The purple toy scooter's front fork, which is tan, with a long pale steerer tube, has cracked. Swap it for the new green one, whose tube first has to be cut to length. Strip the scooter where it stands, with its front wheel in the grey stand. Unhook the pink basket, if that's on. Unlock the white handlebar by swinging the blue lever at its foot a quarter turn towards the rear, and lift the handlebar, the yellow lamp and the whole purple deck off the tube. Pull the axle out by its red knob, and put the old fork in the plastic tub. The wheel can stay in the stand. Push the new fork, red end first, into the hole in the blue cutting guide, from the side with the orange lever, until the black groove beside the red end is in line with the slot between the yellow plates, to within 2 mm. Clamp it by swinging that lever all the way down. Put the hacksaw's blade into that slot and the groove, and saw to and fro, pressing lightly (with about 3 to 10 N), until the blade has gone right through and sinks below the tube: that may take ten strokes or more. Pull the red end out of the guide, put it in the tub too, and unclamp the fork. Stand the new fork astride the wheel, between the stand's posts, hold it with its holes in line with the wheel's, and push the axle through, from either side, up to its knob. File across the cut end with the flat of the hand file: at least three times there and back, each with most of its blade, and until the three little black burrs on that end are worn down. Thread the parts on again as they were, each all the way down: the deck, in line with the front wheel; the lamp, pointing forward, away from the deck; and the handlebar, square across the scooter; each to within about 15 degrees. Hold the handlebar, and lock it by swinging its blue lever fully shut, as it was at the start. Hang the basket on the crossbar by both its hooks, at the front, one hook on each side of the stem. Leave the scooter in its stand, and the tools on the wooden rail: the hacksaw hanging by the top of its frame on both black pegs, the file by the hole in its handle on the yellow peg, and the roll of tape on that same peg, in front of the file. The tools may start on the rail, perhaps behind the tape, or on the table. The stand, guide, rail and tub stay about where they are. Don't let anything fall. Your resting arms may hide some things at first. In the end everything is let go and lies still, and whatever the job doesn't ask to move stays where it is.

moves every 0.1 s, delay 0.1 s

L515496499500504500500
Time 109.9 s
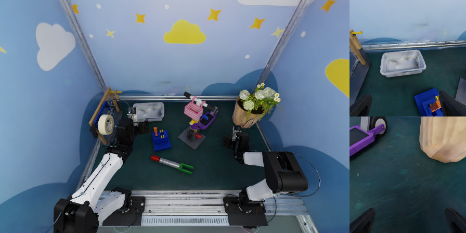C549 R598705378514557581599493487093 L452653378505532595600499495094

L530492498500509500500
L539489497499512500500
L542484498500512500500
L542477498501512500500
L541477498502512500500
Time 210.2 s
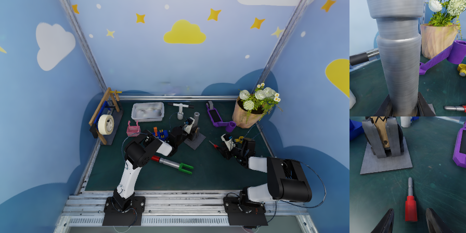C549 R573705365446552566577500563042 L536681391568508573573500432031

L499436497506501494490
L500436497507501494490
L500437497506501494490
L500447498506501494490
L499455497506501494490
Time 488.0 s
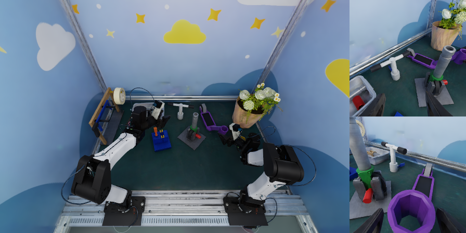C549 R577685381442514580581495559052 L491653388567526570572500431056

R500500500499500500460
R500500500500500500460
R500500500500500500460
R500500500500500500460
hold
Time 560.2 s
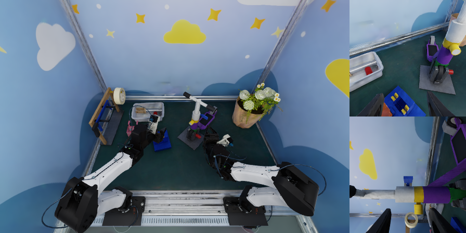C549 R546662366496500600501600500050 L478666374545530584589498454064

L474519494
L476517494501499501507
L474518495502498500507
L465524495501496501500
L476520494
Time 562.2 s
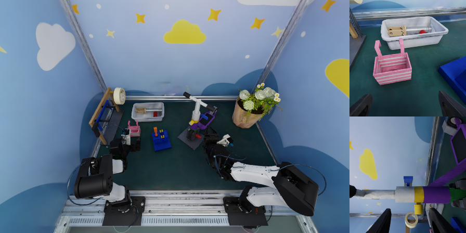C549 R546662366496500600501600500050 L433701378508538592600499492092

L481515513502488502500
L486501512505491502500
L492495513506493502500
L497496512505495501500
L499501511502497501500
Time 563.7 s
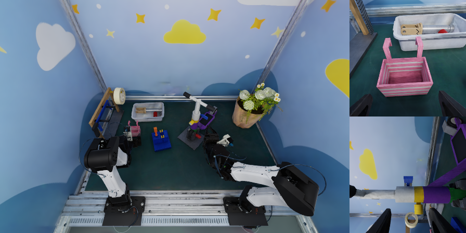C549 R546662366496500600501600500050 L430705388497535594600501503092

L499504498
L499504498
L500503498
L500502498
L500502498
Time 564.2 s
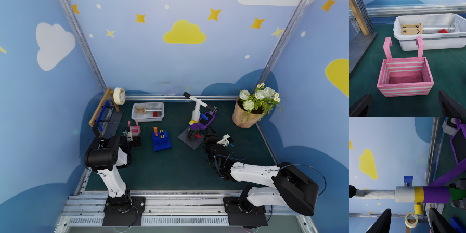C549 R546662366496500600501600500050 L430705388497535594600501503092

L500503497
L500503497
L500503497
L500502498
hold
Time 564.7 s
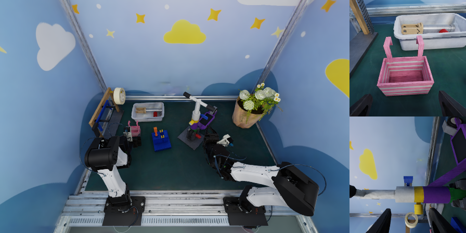C549 R546662366496500600501600500050 L430705387497535594600501503092

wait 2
L500502503
L500503507
L500504510
L500501514
L499497516
L500496516
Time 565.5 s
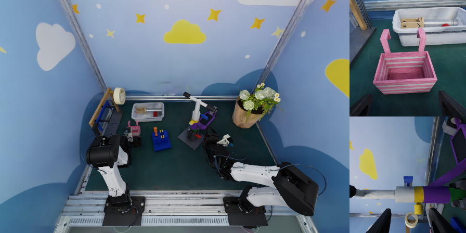C549 R546662366496500600501600500050 L430709389497538592600501503092

L500496516
L500497516
L500497516
L500497515502499500500
L500495513
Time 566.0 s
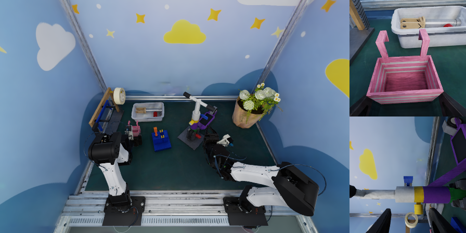C549 R546662366496500600501600500050 L430710393497538593600501503092

L500496513
L499498513
L499500512
L500499509
L500498506
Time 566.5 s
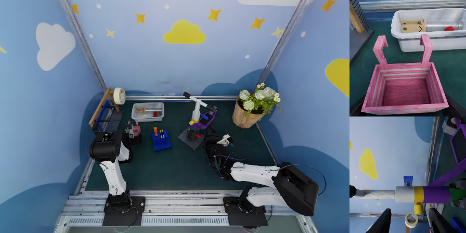C549 R546662366496500600500600500050 L430710395496537593600501504092

L500497505
L500497505
L500497505
L500498505
L500500503
hold
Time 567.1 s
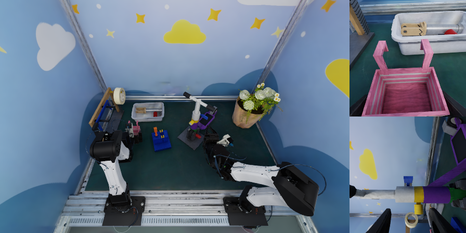C549 R546662366496500600500600500050 L430709397496535593600501504092

L500503499
hold
hold
hold
L501500500500500500494
L500500500500500500494
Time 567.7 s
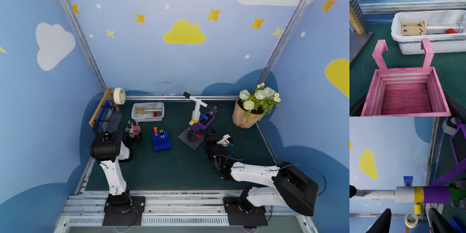C549 R546662366496500600500600500050 L430709397496536593600501504091

L500500500500500500488
L500500500500500500488
L500500500500500500488
L500500500500500500488
L500500500500500500494
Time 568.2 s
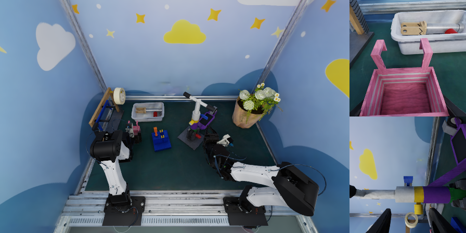C549 R546662366496500600500600500050 L430709397496536593600501504081

L500500500500500500494
L500500500500500500494
L500500500500500500504
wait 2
L500485500
L500471500
L512453500500505501500
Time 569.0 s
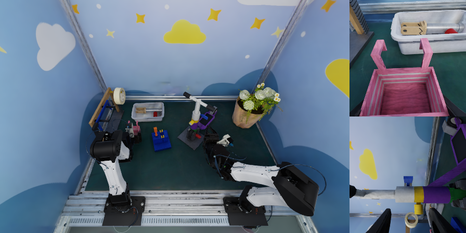C549 R546662366496500600500600500050 L430709396496538592600501504081

L524437501501509501500
L535432502501514501500
L541437499498516501500
L541445496495517501500
L540448494493518501500
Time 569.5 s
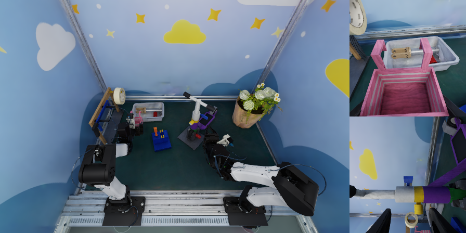C549 R546662366496500600500600500050 L443679398510534594599501489081

L538447494493519501500
L538443494494519501500
L541442492495520502500
L543442490495520502500
L547445486495519501500
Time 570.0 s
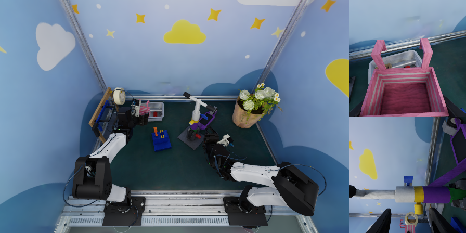C549 R546662366496500600500600500050 L457656400528538588595502469081

L550446484496519501500
L556453480496518501500
L558458479496517501500
L554471481496514501500
L546482484496510501500
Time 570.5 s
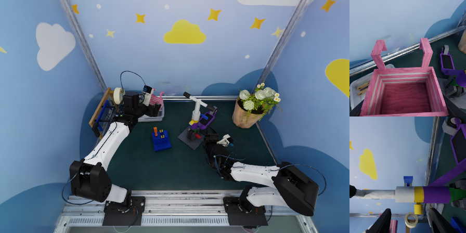C549 R546662366496500600500600500050 L481637395547540579586501449081

L539488485496507501500
L524490490498504501500
L524485491500503500500
L528482491501503500500
L535479490501503499500
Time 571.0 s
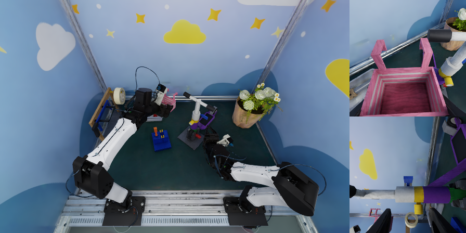C549 R546662366496500600500600500050 L495635390552544573581501442081

L527482492501503499500
L525484492501502499500
L527486492501502499500
L535484491501502499500
L528486491
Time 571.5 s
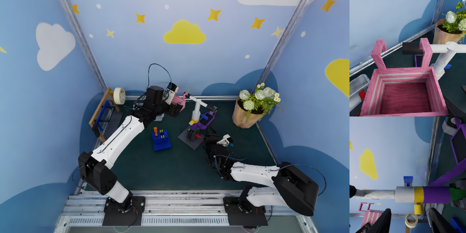C549 R546662366496500600500600500050 L510632386557545569577500436082

L526486491501501498500
L523488492501500499500
L524486494502500498500
L525488493
L517489495502500498500
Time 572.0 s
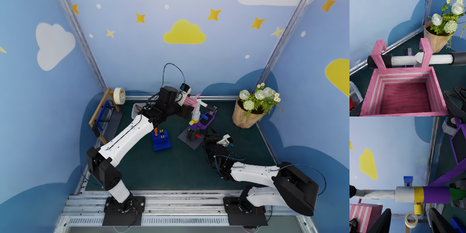C549 R546662366496500600500600500050 L521631382559545567575500433082

L510492498
L506495499
L505496499
L505499499
L506501500502500498500
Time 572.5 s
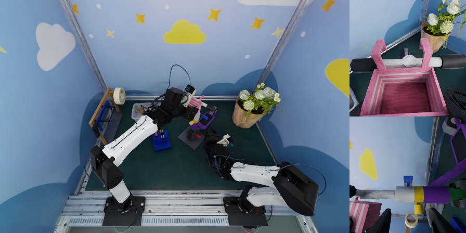C549 R546662366496500600500600500050 L524632381559545567575500434082

L505503500
L506501501
L505499501502500498500
L503498501502500498500
L502497502503500498500
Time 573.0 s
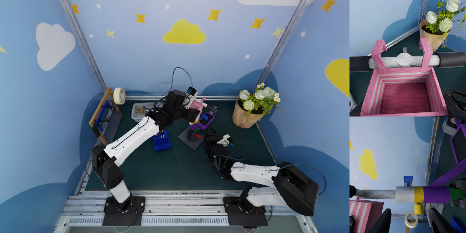C549 R546662366496500600500600500050 L526634381559546566574500433082

L501496502503499498500
L501495502503499498500
L501494501503500498500
L501495501
L500496500
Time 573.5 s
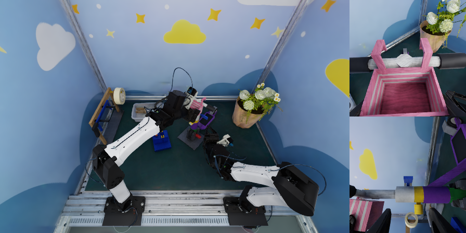C549 R546662366496500600500600500050 L526634381559545567575500434082

L499495499
L499495499
L499496499
L499496499
L499496499
L499497498
L500500499500499500500
L501503499
L500506499
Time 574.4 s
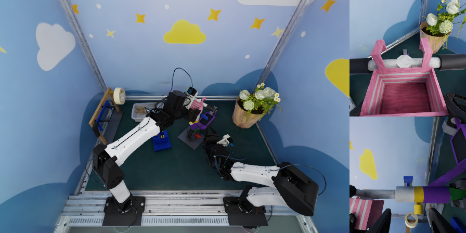C549 R546662366496500600500600500050 L526634382560544567575500434082

L499509499
L499509499
L499506499
hold
L499500500
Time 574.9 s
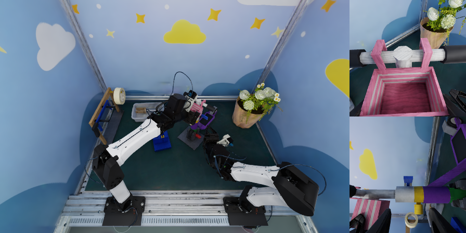C549 R546662366496500600500600500050 L526639381559545567575500434082

L499501500503499498500
L499502500503499499500
L500503500504499498500
L501502501505499497500
L500503500504499497500
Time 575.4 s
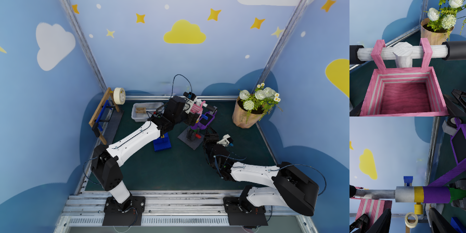C549 R546662366496500600500600500050 L526641381560541569575501434082

L500502500502500498500
hold
hold
hold
hold
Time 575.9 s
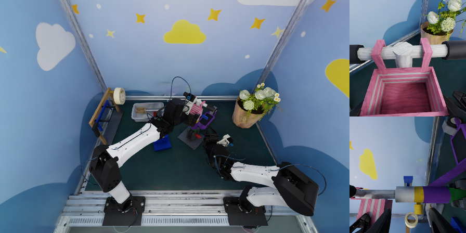C549 R546662366496500600500600500050 L526641381560539569575501434082

L499501500500500500514
L499500500500500500512
L500500499500500500509
L500500499
hold
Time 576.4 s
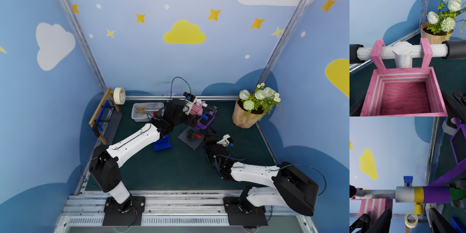C549 R546662366496500600500600500050 L526641381560539570575501434092

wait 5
L497498497
L494496493
L492494491
L491494489
L490496488
L489499487
L485499483497500503500
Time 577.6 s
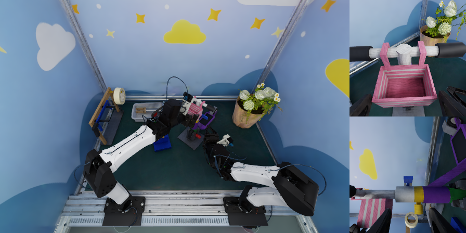C549 R546662366496500600500600500050 L523636377561536570575501434092

L483498480497500503500
L483498479497500503500
L488501485497500503500
L491505488497500503500
L492509490496499504500
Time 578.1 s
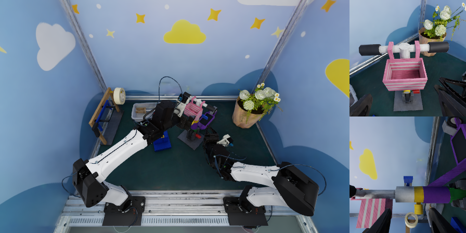C549 R546662366496500600500600500050 L517631371562535571575501434092

L492510490496499504500
L492506491497499503500
L492505492497499503500
L492505493497499503500
L493506493497499503500
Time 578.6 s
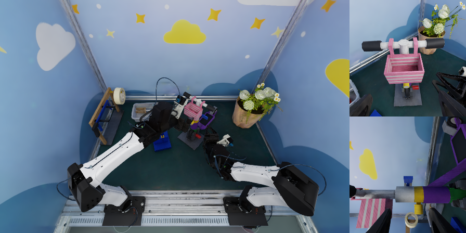C549 R546662366496500600500600500050 L514630367562536570575501434092

L493506493497499503500
L495508495497499503500
L497509497497499503500
L498510499497499503500
L499511500497499503500
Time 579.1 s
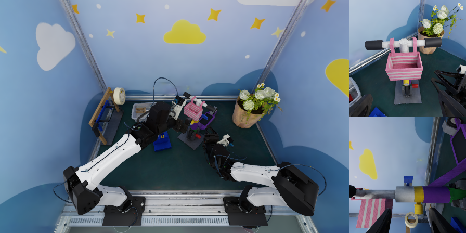C549 R546662366496500600500600500050 L513629366562536570575501434092

L499510500497499503500
L499508500497499502500
L500506501
L500504501
L501503502
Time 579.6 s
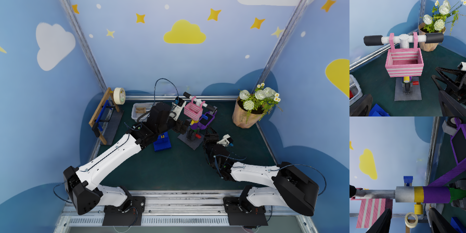C549 R546662366496500600500600500050 L513631365560539570575501434092

L501502502
L501501502
L501501502
hold
hold
hold
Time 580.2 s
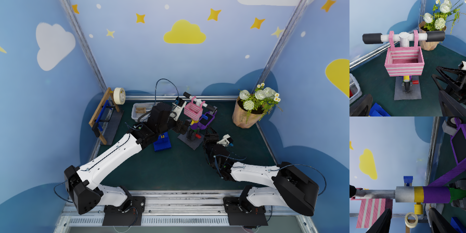C549 R546662366496500600500600500050 L513632366560540570576501434092

L501498500
L501497500
L500498500
L500498500
L500498500
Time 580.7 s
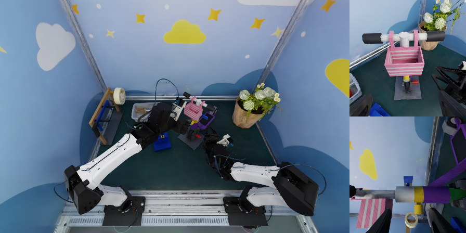C549 R546662366496500600500600500050 L513632366560540570576501434092

L501498500
L500498500
L500498500
L500498500
L501498500
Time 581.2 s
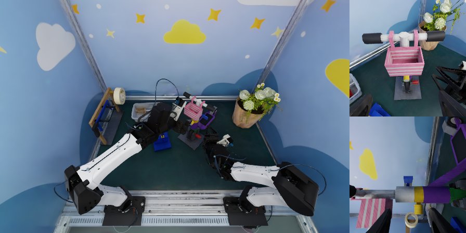C549 R546662366496500600500600500050 L513632366560540570576501434092

L501498500
L500498500
L500498500
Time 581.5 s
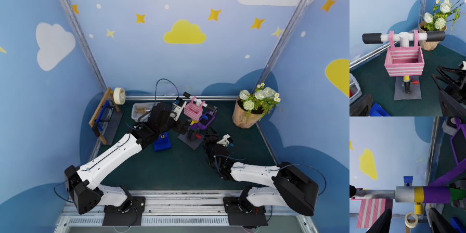C549 R546662366496500600500600500050 L513632366560540570576501434092

done
